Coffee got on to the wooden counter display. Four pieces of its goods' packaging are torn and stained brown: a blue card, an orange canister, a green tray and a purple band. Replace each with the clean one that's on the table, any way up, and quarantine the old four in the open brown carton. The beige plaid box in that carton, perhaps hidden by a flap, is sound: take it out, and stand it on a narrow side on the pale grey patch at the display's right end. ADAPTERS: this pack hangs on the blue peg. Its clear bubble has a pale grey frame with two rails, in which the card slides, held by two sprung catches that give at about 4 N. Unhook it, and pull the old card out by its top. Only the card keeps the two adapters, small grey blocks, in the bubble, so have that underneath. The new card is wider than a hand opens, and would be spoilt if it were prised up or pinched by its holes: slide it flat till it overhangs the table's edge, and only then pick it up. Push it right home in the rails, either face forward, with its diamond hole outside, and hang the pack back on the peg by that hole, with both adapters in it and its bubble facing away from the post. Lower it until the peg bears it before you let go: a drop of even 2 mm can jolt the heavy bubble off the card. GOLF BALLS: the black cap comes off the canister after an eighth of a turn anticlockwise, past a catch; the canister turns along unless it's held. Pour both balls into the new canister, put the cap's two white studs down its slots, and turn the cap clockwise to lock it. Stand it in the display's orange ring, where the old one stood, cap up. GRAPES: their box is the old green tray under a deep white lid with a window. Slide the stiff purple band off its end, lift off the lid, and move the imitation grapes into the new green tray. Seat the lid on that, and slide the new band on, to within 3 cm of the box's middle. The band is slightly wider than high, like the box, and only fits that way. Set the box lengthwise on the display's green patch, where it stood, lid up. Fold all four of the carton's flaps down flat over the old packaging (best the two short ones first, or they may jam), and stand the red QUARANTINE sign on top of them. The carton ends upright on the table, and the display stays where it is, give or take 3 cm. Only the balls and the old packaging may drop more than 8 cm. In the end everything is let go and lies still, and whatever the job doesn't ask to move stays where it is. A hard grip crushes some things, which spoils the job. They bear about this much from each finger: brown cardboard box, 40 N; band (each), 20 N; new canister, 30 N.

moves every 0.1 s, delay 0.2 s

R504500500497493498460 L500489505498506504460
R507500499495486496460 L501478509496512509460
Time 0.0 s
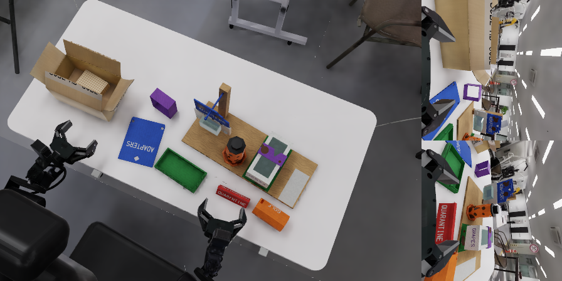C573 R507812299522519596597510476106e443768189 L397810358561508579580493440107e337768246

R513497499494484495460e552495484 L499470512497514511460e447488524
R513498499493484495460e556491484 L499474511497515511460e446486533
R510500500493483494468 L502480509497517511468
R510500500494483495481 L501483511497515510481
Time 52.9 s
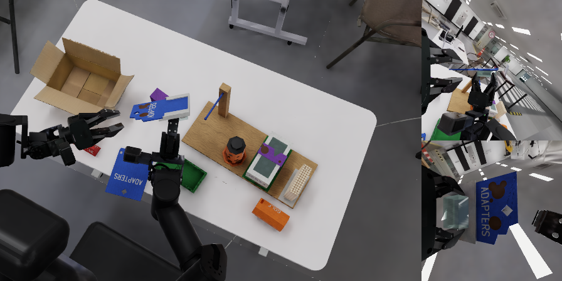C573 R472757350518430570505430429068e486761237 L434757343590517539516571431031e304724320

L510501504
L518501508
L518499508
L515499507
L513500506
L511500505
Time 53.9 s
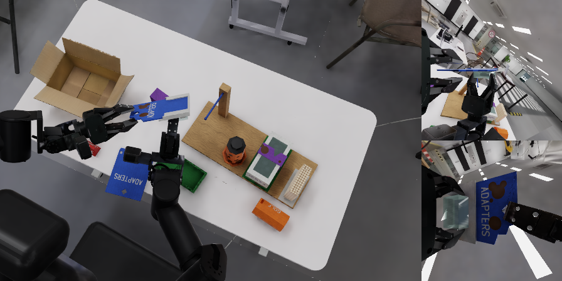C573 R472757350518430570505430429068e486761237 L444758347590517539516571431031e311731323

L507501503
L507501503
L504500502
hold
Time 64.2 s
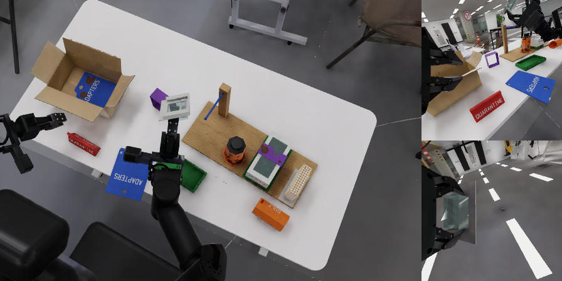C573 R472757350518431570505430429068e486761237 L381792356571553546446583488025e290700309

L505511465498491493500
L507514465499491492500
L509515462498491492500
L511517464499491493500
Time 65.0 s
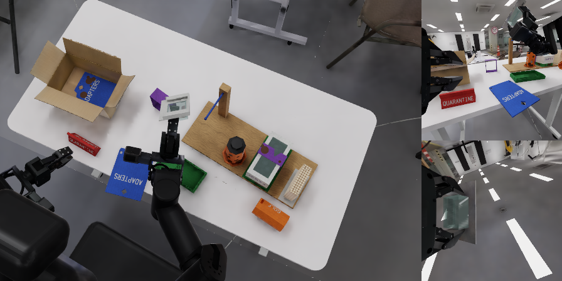C573 R472757350518431570505430429068e486761237 L387801331566535566472594479025e295726307

L510522479504493496500
L515525473504493495500
L510517482503495497500
L510518483502495498500
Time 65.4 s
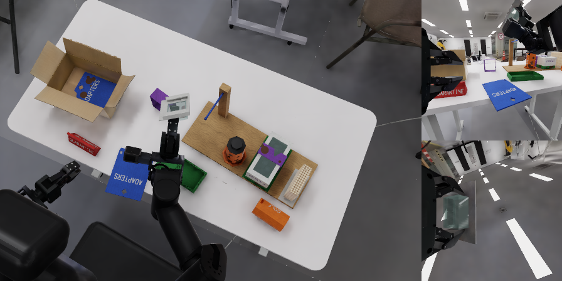C573 R472757350518431570505430429068e486761237 L392808322562527573480596481025e300742299

L512521482505494497500
L516525476505493496500
L509518484503495498500
L509517485503495497500
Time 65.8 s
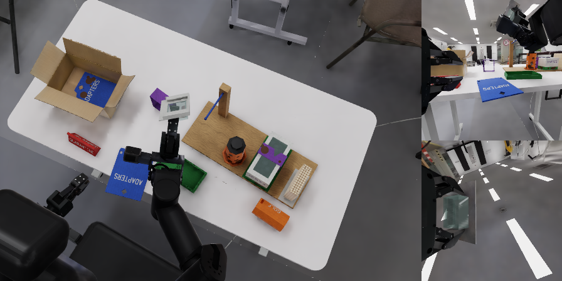C573 R472757350518431570505430429068e486761237 L397816315558519580487598486025e308755288

L512521482505493496500
L515524478504493496500
L509518484503495498500
L506515488503496499500
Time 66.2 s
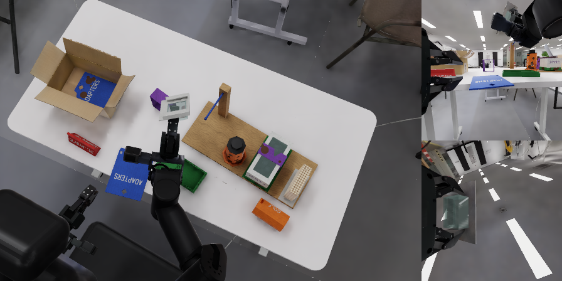C573 R472757350518431570505430429068e486761237 L402823307552510585493599492025e318765276

L507514489503496498500
L507513489502496498500
L505510491502497499500
L504508493501497500500
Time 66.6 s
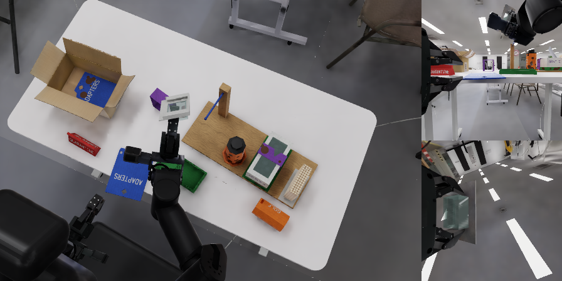C573 R472757350518431570505430429068e486761237 L405829302547504588497600497025e327769267

L503507495501498500500e510502483
L503506495501498499500e509501484
L499508495
L502506496501498499500
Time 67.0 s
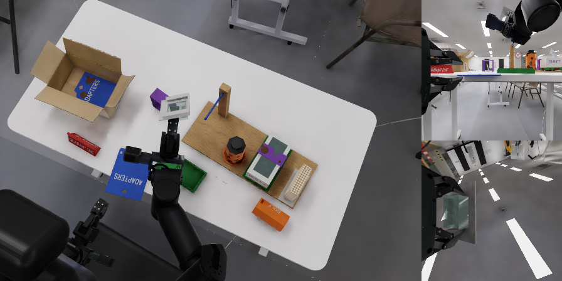C573 R472757350518431570505430429068e486761237 L408832299545501590499600499025e332771261

L502505496
L502504497
L500502499
Le501499494
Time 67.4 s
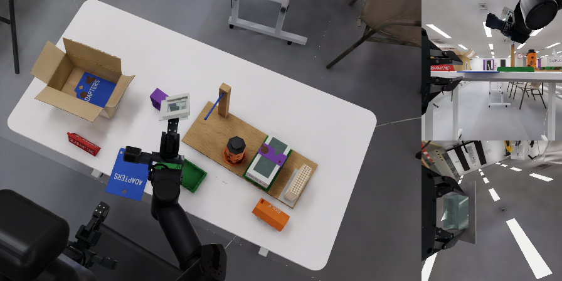C573 R472757350518431570505430429068e486761237 L408834297543500590500600500025e336771258

Le501499494
L498502500
hold
hold
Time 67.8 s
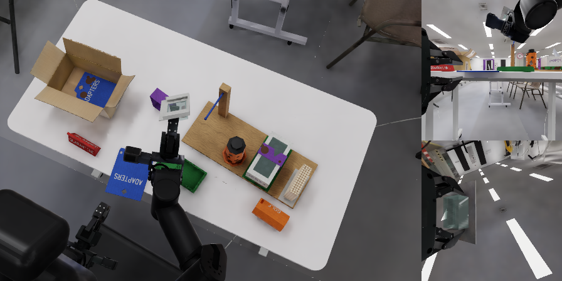C573 R472757350518431570505430429068e486761237 L408834297542500591500600500025e336771257

hold
hold
hold
hold
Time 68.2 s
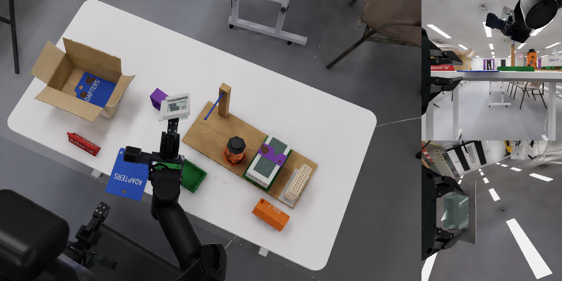C573 R472757350518431570505430429068e486761237 L408834298542500591500600500025e336771257

L504501512
L508501522
L508499523
L508499519
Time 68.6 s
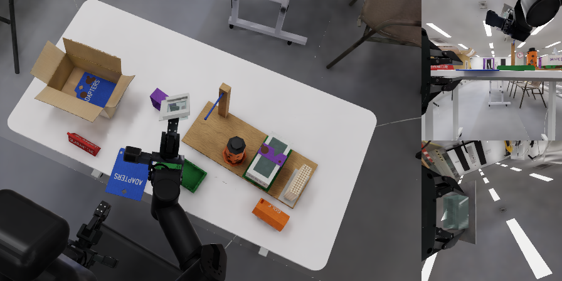C573 R472757350518431570505430429068e486761237 L409835300542501591500600499025e337772258

L507499516
L506499514
L503500508
L502500507
